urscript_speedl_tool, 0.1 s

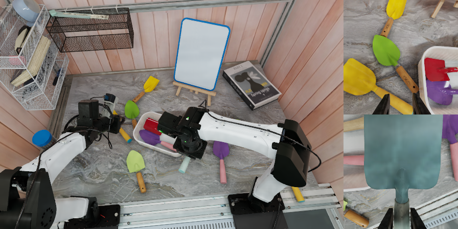R 50 709 293, 5 99 9, 91 -1 -42, 19. L -237 716 451, 34 67 66, 93 -14 -34, 28. Camera 846, -2 84 55, 100 2 0

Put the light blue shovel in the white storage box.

speedl(in_tool([0.039, -0.050, 0.009, 0.11, 0.01, -0.72]), a=5) # right
rq_move(255) # right
speedl(in_tool([0.000, 0.000, 0.000, 0.00, 0.00, 0.00]), a=5) # left
rq_move(181) # left
